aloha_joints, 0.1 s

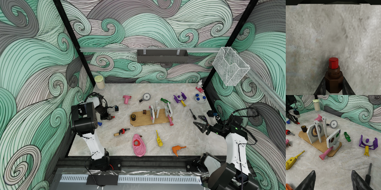R joints -35 53 38 -50 -66 -63, 230 -277 194, 66 66 -36, 71 -71 0, 59. L joints 14 111 71 -51 15 87, 336 343 23, 5 -26 -97, -96 -29 3, 27. Camera -132 66 861, 65 1 -76, 1 -100 0
[0.245, 1.930, 1.232, -0.892, 0.265, 1.517, 0.29, -0.618, 0.929, 0.658, -0.866, -1.159, -1.100, 0.62]

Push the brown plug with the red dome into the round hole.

[0.229, 1.839, 1.275, -1.002, 0.259, 1.491, 0.00, -0.618, 0.929, 0.658, -0.866, -1.159, -1.100, 0.63]
